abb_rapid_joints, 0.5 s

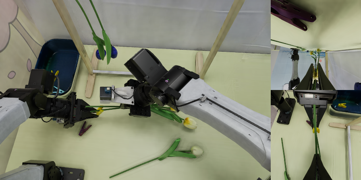R joints 50 108 86 -42 -26 -42, 230 87 133, -9 60 -80, 99 14 0, 3. L joints 3 77 38 -46 52 -100, 212 188 85, 9 -78 -62, 99 16 -5, 14. Camera 60 -2 715, 36 9 -93, 10 -99 -6
T_ROB_R: MoveAbsJ [50.4,107.6,86.4,-42.1,-26.2,-41.6], vmax, fine, tool0;
T_ROB_R: g_MoveTo 3.0;
T_ROB_L: MoveAbsJ [2.8,77.2,37.8,-45.6,52.1,-100.4], vmax, fine, tool0;
T_ROB_L: g_MoveTo 14.0;

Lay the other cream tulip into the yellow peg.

T_ROB_R: MoveAbsJ [49.9,108.2,86.6,-42.1,-27.4,-42.2], vmax, fine, tool0;
T_ROB_R: g_MoveTo 0.0;
T_ROB_L: g_MoveTo 8.7;
